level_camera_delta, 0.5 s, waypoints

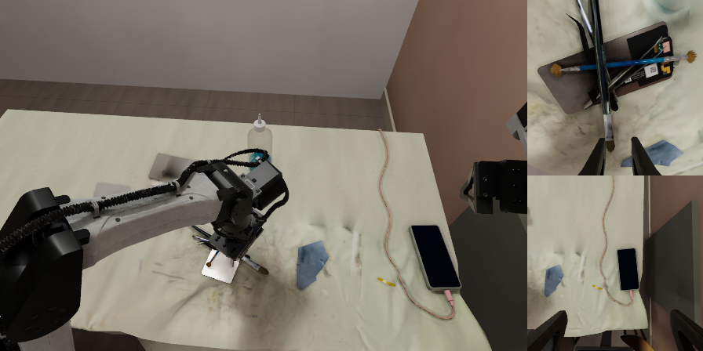R 349 393 261, 4 88 48, 100 -1 -8, 94. L -46 636 295, 4 99 12, 59 -12 80, 24. Camera 716, 0 80 60, 100 0 0

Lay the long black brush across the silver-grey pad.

L504521496494493504501
